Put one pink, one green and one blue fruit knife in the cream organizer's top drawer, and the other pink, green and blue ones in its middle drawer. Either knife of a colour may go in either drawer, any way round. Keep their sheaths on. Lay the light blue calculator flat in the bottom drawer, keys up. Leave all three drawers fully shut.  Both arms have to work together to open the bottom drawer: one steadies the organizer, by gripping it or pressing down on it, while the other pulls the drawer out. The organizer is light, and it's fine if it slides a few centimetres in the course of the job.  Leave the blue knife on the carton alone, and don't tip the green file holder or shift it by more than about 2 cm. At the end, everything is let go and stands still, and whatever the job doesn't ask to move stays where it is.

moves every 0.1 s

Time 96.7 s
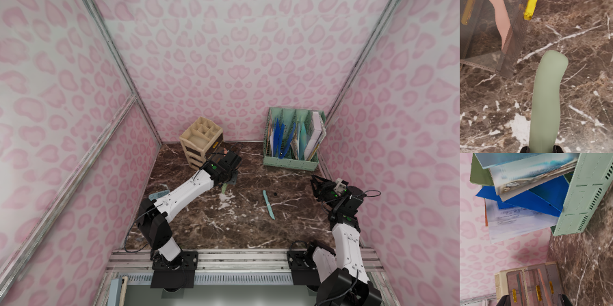C550 R594668349475525593506597476033 L495672357511585552597502476017

L494491535498501502490
L494494539499500501490
L494498539499499501490
L492502541500498502490
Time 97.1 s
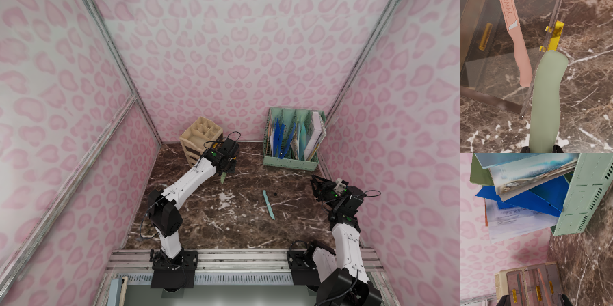C550 R594668349475525593506597476033 L493670370508585551598503480017

L490504543501497502490
L488506544501496503490
L490505534502497503490
L489505536502496503490
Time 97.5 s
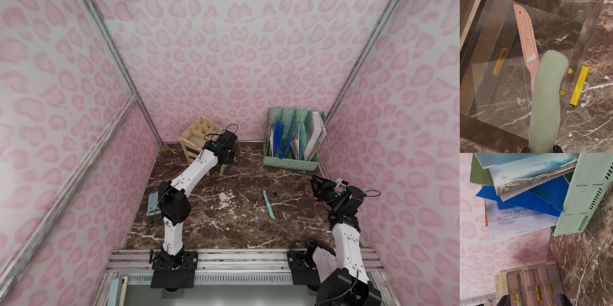C550 R594668349475525593506597476033 L491672382503585552599506485017

L489505537502496503490
L489503543503495502490
L487506536502496503490
L488507528501497503490
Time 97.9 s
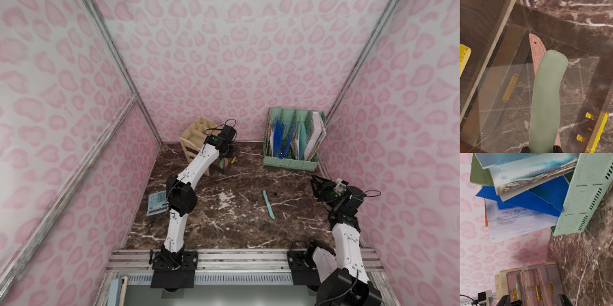C550 R594668349475525593506597476033 L488673394499584554599507491017

L491506523501498503490
L493504522501498502490
L492504520
L492505517500498502490
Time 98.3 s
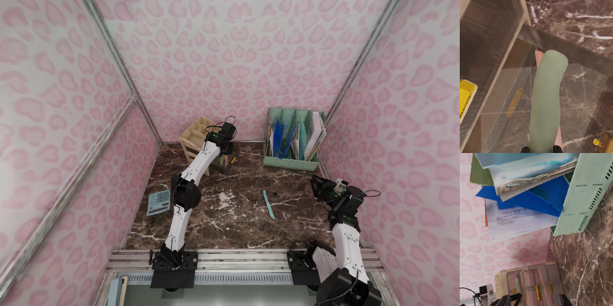C550 R594668349475525593506597476033 L488674399498584554599508493017

L492505512
L493505510500499501490
L494505508500498501490
L497502507501499499490
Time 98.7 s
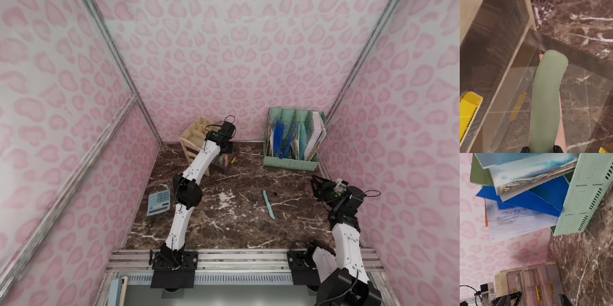C550 R594668349475525593506597476033 L487674401496584554599508494017

L500501507502500498490
L503500506502501497490
L503500505502501497490
L503498505502501497490
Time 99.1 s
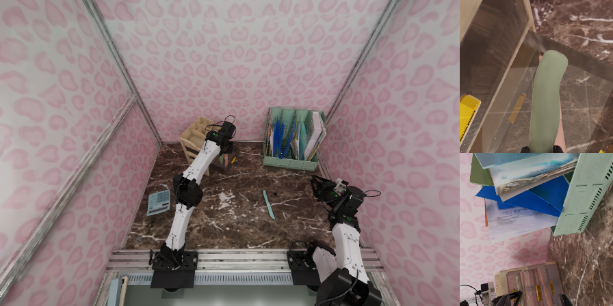C550 R594668349475525593506597476033 L487675401496584554599508494017

L503498505502501497490
L502498505502501497490
L502498505502501497490
L502498505502501497490
L502498505502501498490
L502498505502501498490
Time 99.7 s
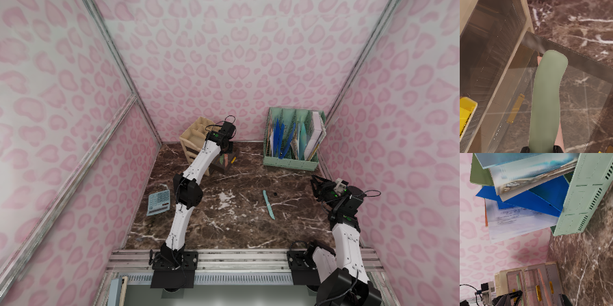C550 R594668349475525593506597476033 L488675401497584554599508494017

L501497504
L501498504
L501498503
L501498503
L501498503
L501497503
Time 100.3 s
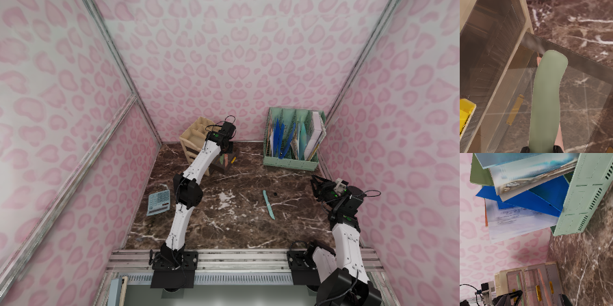C550 R594668349475525593506597476033 L488675402497584554600508494017

L501497503
L501497503
L501497503
L501494506506498499490
L502491508510495500490
L503493511514492502490
L502488514519489503490
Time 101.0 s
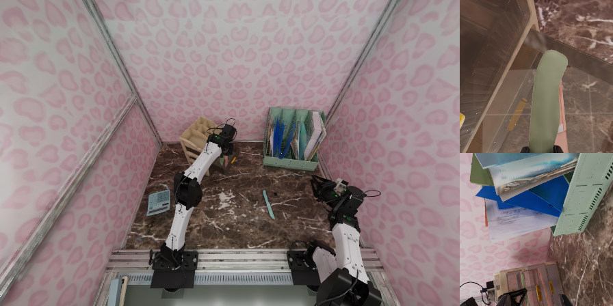C550 R594669349475525593506597476033 L487679403494583555599510497017

L504490513519492501490
L503495511516494500490
L499506510507497498490
L498514510500499497490
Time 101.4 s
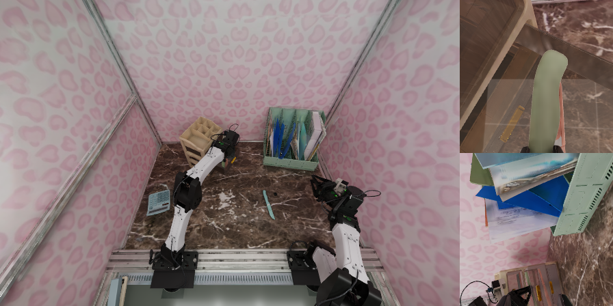C550 R594669349475525593506597476033 L488685404489578561599513501017

L499509508499499497490
L499516506493501499490
L499520506489502500490
L499519504490502501514
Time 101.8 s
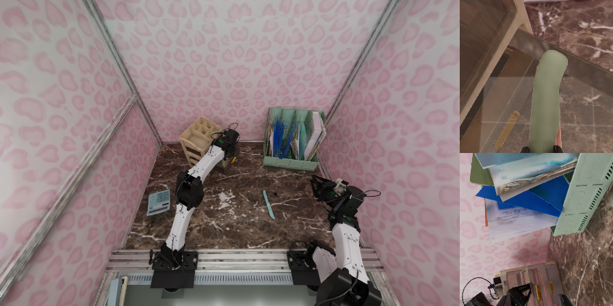C550 R594669349475525593506597476033 L489687406490581558599512501017

L497518499491501501514
L498513497494501501512
L500509498496501500500
L499502501500500500500
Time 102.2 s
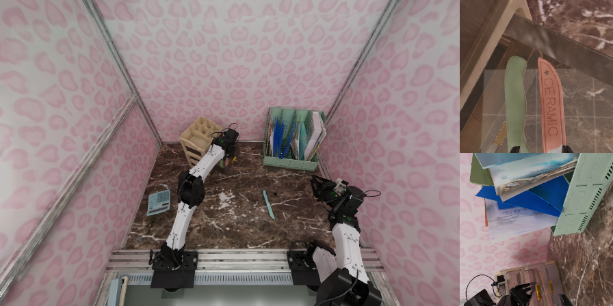C550 R594669349475525593506597476033 L488689405490583555599512500030

L499497503502499501500
L499486503506498501500
L500476502510497501500
L503462498513497500520
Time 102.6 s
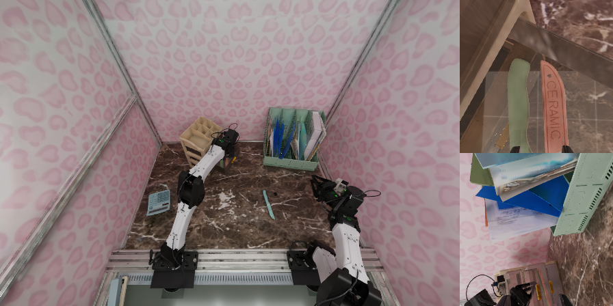C550 R594669349475525593506597476033 L488689406488582556599513501034

L506446493515497498520
L520436478513498496511
L529436464508499494500
L530460457502499496500
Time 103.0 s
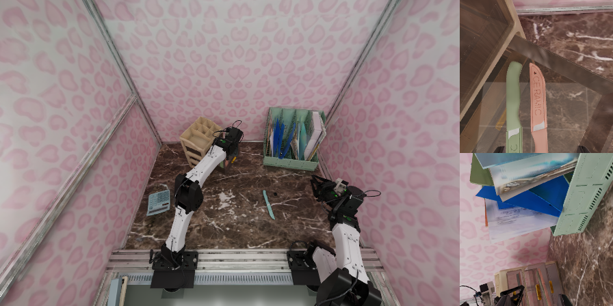C550 R594669349475525593506597476033 L495674399492577564600509501049

L527483456497499498500
L520500458495498500500
L509504470496497501500
L512503473499497500500
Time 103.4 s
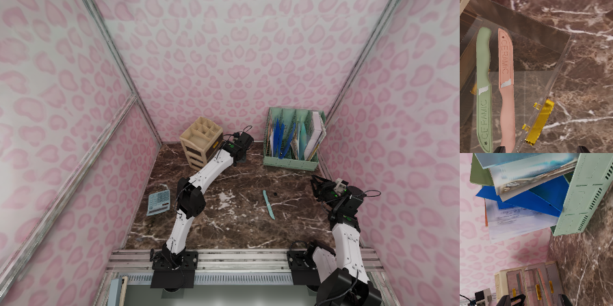C550 R594669349475525593506597476033 L504675388494580560600509499049

L518497474502497497500
L526494472505497495500
L531493469505498495500
L530495469505497495500
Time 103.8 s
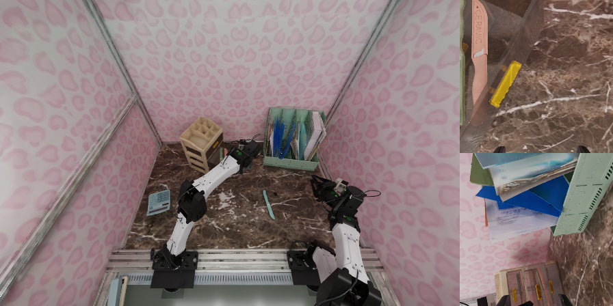C550 R594669349475525593506597476033 L511678380495580559600507499049

L526498469504497496500
L514497479503496497500
L512499479503496498500
L513500477502496499500
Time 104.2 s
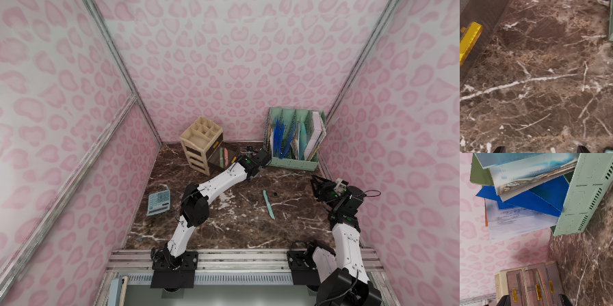C550 R594669349475525593506597476033 L520680370497580559600505498049

L516506470501497500500
L514504473
L515508471500498502500
L516508472499497502500
